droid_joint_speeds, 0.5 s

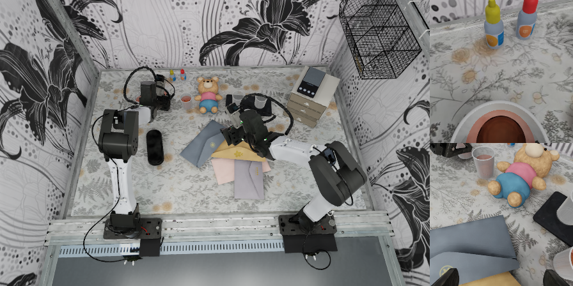R joints 35 94 48 10 0 1, 362 -49 115, 66 46 -59, 57 -82 0, 76. L joints -5 129 77 13 9 5, 569 231 38, 77 -21 -61, -26 -96 0, 49. Camera -166 21 995, 46 -1 -89, -3 -100 0

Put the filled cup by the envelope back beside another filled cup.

[0.00, 0.00, 0.00, 0.00, 0.00, 0.00, 0.17, 0.00, 0.00, 0.00, 0.00, -0.02, 0.00, 0.49]
